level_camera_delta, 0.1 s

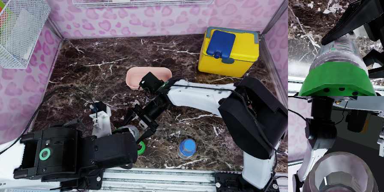R -92 549 146, -72 17 -67, 69 14 -71, 66. L -111 490 109, 18 90 39, 95 -27 16, 68. Camera 699, -7 88 46, 100 8 0

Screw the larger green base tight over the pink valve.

R500500500500500500458 L501504504500501499460
